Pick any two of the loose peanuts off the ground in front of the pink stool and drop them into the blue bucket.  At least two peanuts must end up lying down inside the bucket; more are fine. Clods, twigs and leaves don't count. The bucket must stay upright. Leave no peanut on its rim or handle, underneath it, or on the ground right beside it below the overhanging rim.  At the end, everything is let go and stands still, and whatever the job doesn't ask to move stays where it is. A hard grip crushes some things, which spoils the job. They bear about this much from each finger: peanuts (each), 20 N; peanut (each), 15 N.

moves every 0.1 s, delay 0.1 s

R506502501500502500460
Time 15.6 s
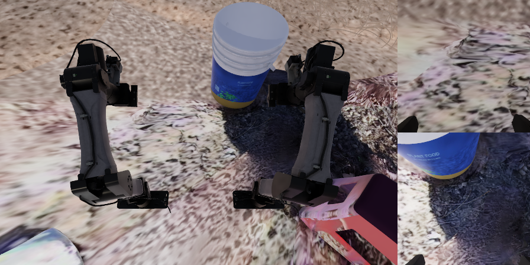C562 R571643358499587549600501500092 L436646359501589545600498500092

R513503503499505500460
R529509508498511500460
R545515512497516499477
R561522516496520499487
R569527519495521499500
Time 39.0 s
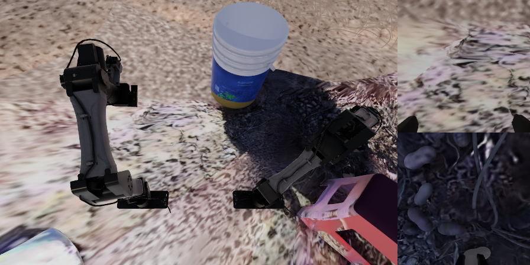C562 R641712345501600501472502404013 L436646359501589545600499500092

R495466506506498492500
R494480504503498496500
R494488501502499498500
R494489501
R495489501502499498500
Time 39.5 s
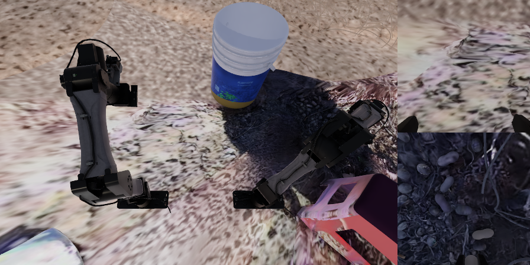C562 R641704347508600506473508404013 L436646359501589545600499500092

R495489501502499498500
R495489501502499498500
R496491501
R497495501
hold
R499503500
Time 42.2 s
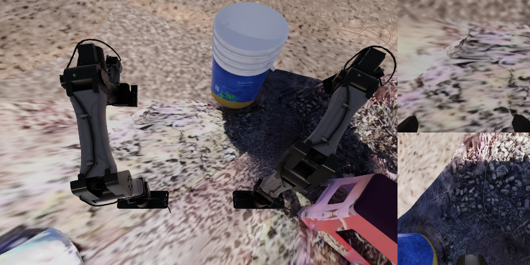C562 R617642371538574555550534420013 L436646359501589545600499500092

R467416551521475473500
R464417553522475474500
R461418554523476474500
R458424558522476476500
R456434562519476478500
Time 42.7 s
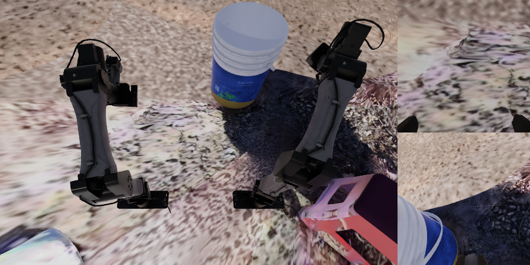C562 R600622385532555577579529447013 L436646359501589545600499500092

R454447566516477481500
R450456566514478482500
R446467563514478483500
R444473561515479483500
R450481555516482485500
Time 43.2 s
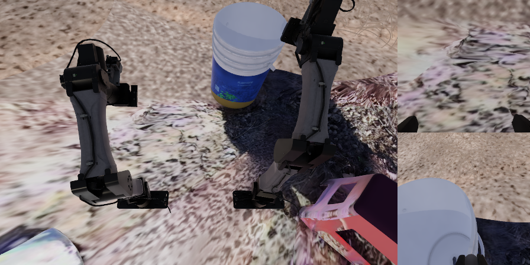C562 R574611408510543590597514482013 L436646359501589545600499500092

R455484552517485487500
R465485544517488490500
R471490539516491491500
R481493533514494494500
R486493529512496496500
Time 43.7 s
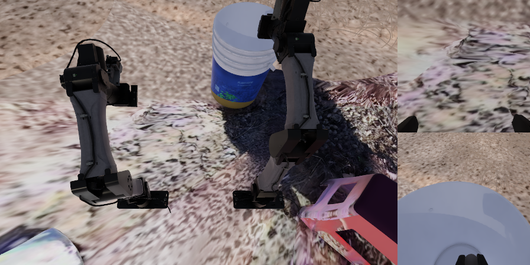C562 R559613418499536593600503500013 L436646359501589545600499500092

R493489523511498498540
R497486519511499499540
R499487517510499499531
R499489516509499500511
R499489515509500500506
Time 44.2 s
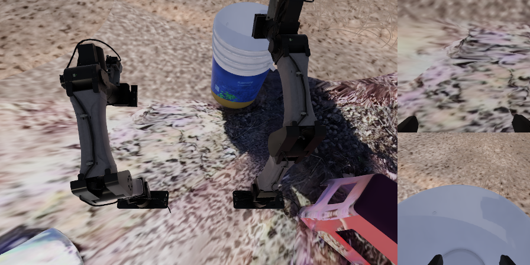C562 R556613421497533594600500503061 L436646359501589545600499500092

R500489515508500500500
R500490514507500500500
R499491511506500500500
R500488506506500500500
R500485501506500500500
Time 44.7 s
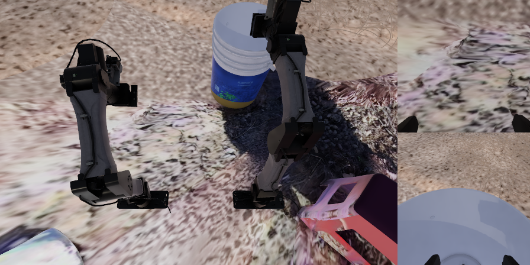C562 R556614425497531595600500503062 L436646359501589545600499500092

R500487499505500500500
R500492498
R500495497
R500497497
R500499497
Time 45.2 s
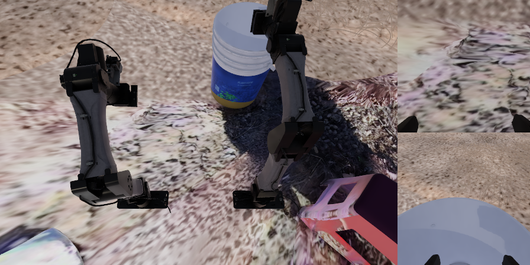C562 R556611426497526597600500503062 L436646359501589545600499500092

R500499497
R500499497
R500499497
R500499497
R500499497
R500499497
R500499497
R500498497
R500498497
R500498498
R500499498
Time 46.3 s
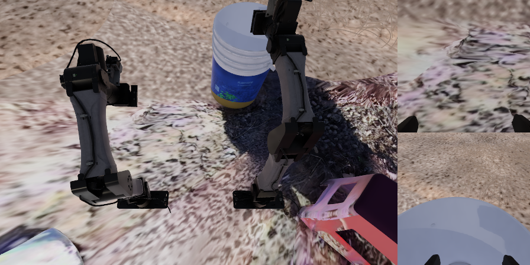C562 R556611425497526597600500503062 L436646359501589545600499500092

hold
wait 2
R500502501
R500501493
R501501486
R502498467
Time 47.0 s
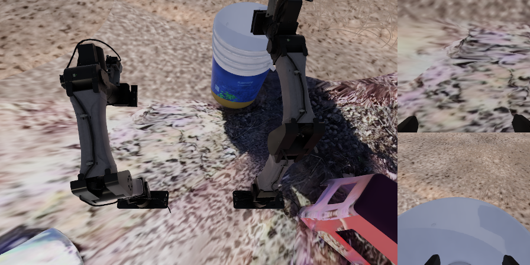C562 R556611424497526596600500503062 L436646359501589545600499500092

R504492452
R505487441
R507484438
R507490447
R507499458
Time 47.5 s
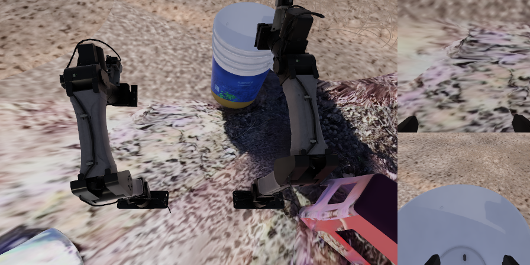C562 R556607403496524597600500504062 L436646359501589545600499500092

R507508475496501500500
R507514487494501500500
R506515497494501500500
R506514501495501500500
R506511502496501500500
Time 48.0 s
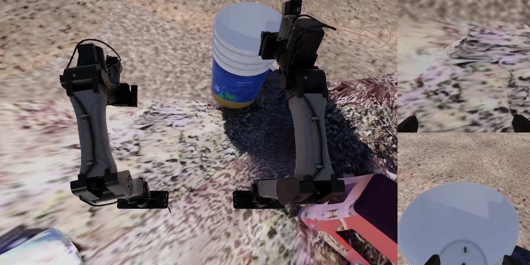C562 R557605392496523597600500504062 L436646359501589545600499500092

R506509502497501500500
R506507502497501500500
R506506502
R505505502
R502504502
